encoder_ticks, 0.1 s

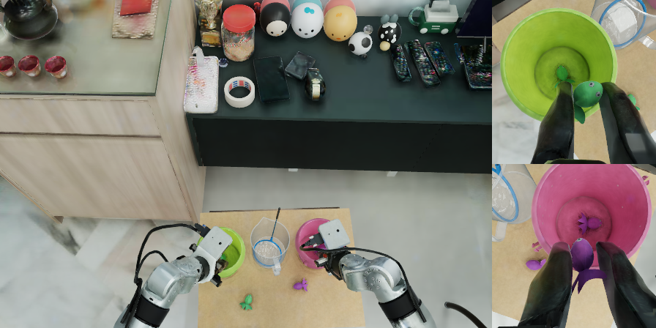R joints -56 -52 22 -1 94 70 -38, 337 -143 313, 52 19 -83, 32 -95 -1, 18. L joints -61 49 -29 1 -72 73 7, 338 98 312, 40 -36 -84, -66 -75 0, 17. Camera 59 32 1295, 46 -1 -89, -5 -100 -2
1411,1457,2302,2042,3117,2849,1611,18,1350,2605,1723,2057,1230,2879,2123,17

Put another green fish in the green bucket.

1387,1467,2309,2071,3108,2853,1609,12,1335,2602,1721,2081,1234,2881,2122,12
